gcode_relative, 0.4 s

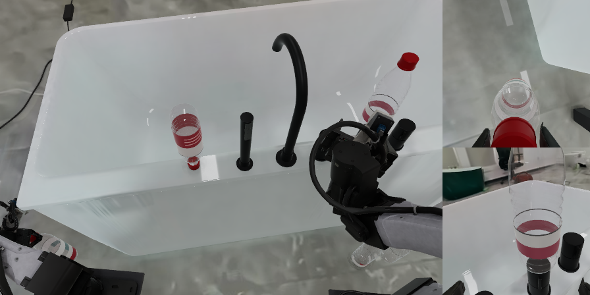R 343 -249 737, 91 -38 -15, -40 -91 -12, 91. L 167 630 368, 38 -15 -91, -6 -99 14, 39. Camera -84 -4 1285, 56 8 -83, 9 -100 -4

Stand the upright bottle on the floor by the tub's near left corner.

T1 G91 G1 X1.5 Y-5.4 Z1.7 A-1.9 B-1.6 C-0.1 S91.6
T2 G91 G1 X26.3 Y2.6 Z-40.2 A4.5 B-0.4 C-4.4 S28.2
